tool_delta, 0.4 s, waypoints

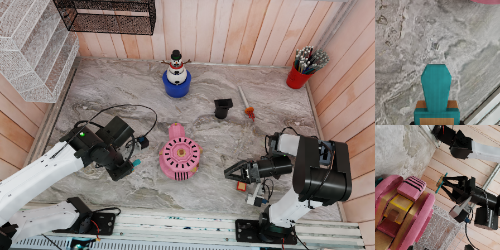R 146 723 237, -98 18 -11, -11 -87 -48, 39. L -187 729 256, 17 98 8, 61 -4 -79, 30. Camera 853, 2 86 50, 100 -2 0

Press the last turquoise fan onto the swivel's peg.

R500500500500500500499 L585531476516504433489
